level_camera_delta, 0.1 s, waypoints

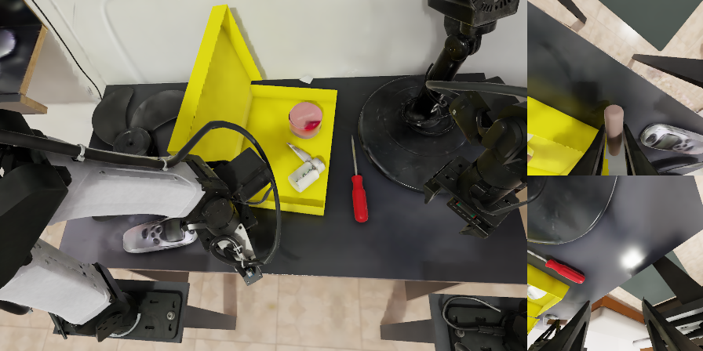R 237 583 180, -11 99 -9, 65 1 -76, 64. L -136 658 177, 0 100 0, -87 0 -49, 20. Camera 715, -11 91 41, 99 12 0

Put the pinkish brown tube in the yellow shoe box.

R500500500500500500501 L503497502500500500497
